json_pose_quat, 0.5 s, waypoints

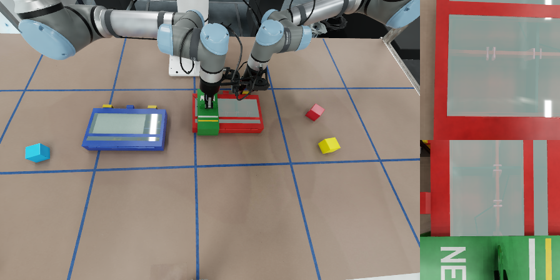R 363 51 88, 0 -3 -100, 100 -2 0, 4. L 261 235 41, -2 -4 -100, -2 -100 4, 37. Camera 803 7 704, -41 7 -91, 5 100 5
{"right": {"position": [0.363, 0.051, 0.088], "rotation": [0.010, 0.714, 0.700, -0.013], "gripper": 0.004}, "left": {"position": [0.261, 0.235, 0.041], "rotation": [0.022, 1.000, -0.009, -0.009], "gripper": 0.037}}

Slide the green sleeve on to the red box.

{"right": {"position": [0.363, 0.049, 0.083], "rotation": [0.004, 0.714, 0.700, -0.006], "gripper": 0.040}, "left": {"position": [0.259, 0.233, 0.041], "rotation": [-0.001, 1.000, -0.009, -0.008], "gripper": 0.052}}
